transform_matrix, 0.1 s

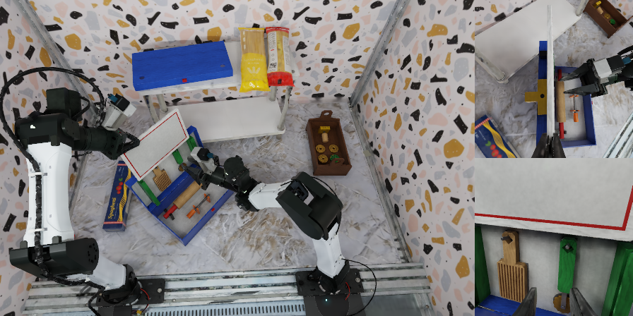R 354 123 167, 47 88 -4, 88 -47 -2, 32. L 329 240 332, 41 -57 -71, -66 -73 21, 5. Camera -121 -12 949, 53 -3 -85, -5 -100 0
right matrix: 0.038 0.884 0.465 0.354 0.024 -0.466 0.884 0.123 0.999 -0.022 -0.039 0.167; gripper: 0.032
left matrix: 0.636 -0.657 0.405 0.329 -0.386 -0.725 -0.570 0.240 0.668 0.206 -0.715 0.332; gripper: 0.005

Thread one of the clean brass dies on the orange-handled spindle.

right gripper: 0.033
left matrix: 0.633 -0.658 0.409 0.330 -0.381 -0.724 -0.575 0.240 0.674 0.208 -0.709 0.331; gripper: 0.000
